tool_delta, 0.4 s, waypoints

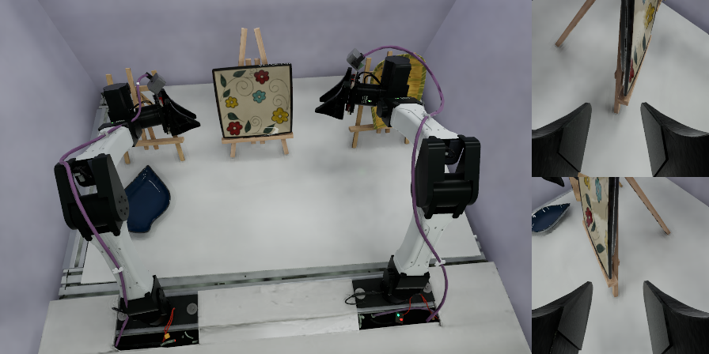R 150 684 597, -95 14 28, 30 29 91, 51. L -216 720 570, 91 13 38, 40 -39 -83, 52. Camera 884, -1 88 47, 100 1 0

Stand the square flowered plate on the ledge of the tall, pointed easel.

R492501498498498505501 L518506488502502505499
